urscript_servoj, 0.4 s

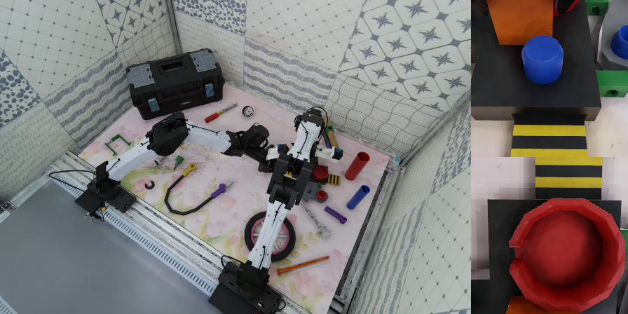R joints 8 141 128 -73 18 81, 494 -281 50, 9 -29 -95, -95 -31 1, 35. L joints -41 150 110 5 25 18, 448 -187 15, 27 -82 -51, -95 -31 0, 39. Camera -131 -339 964, 46 30 -84, 54 -84 0
servoj([0.1483, 2.4645, 2.2325, -1.2750, 0.3118, 1.4061]) # right
rq_move(156) # right
servoj([-0.7224, 2.6247, 1.9281, 0.0906, 0.4418, 0.3180]) # left
rq_move(144) # left

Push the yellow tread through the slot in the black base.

servoj([0.1506, 2.5033, 2.2038, -1.2818, 0.2786, 1.4088]) # right
rq_move(255) # right
servoj([-0.7199, 2.6279, 1.9319, 0.0917, 0.4437, 0.3196]) # left
rq_move(79) # left
